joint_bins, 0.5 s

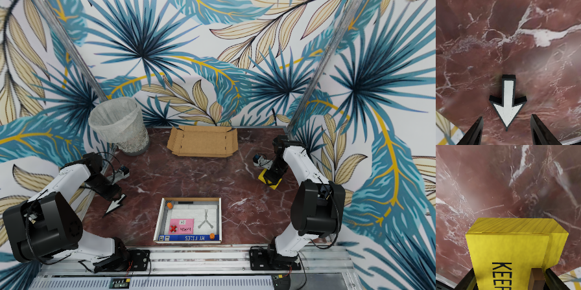R joints -6 99 79 -69 0 -54, 312 -334 99, 0 0 -100, 75 -66 0, 60. L joints 23 90 62 -61 1 51, 246 406 67, -1 0 -100, -49 -87 0, 51. Camera -38 -64 798, 62 -1 -78, -1 -100 1

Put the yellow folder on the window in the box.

144 119 123 124 127 160 145 128 128 128 128 128 128 139
